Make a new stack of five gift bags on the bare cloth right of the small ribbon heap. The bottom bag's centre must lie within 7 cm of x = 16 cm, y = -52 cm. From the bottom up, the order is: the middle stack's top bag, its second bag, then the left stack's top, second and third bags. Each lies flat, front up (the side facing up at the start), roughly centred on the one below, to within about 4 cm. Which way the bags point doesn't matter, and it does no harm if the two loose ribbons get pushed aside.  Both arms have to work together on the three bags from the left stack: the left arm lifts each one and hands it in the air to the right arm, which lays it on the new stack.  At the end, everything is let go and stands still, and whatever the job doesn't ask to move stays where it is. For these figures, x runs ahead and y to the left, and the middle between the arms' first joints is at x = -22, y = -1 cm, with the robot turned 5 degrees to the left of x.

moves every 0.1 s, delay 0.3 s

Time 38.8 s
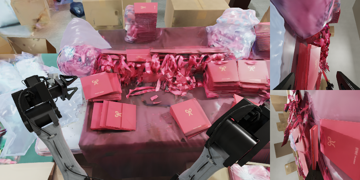C549 R629662357558545568471589466002 L428667405569519570519402509074

R497513496500499502514 L504500502500501501508
R494527491498499503505 L508500503500502501508
R493531490498499505500 L509500503
R493528491498499504500 L512499504500502501500
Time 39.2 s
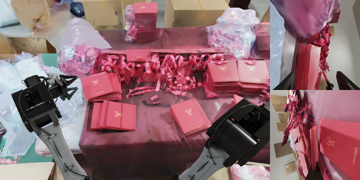C549 R629663357558545568471589466002 L428667405569519570519402509074

R494522492499499503506 L514499504500503501500
R494526491499499503511 L517499505500503501500
R494529491499499503509 L519499505500504501500
R497526493499499502508 L519499505500504501500
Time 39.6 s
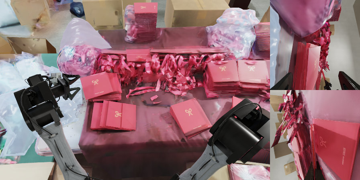C549 R627669355558546568470589465005 L431667406571519568519402508082

R498523495499499502506 L518498505500504501500
R496507491500499500505 L511493503502502502484
R493490488 L504488502505501504484
R490479483502499499505 L499484501506500505475
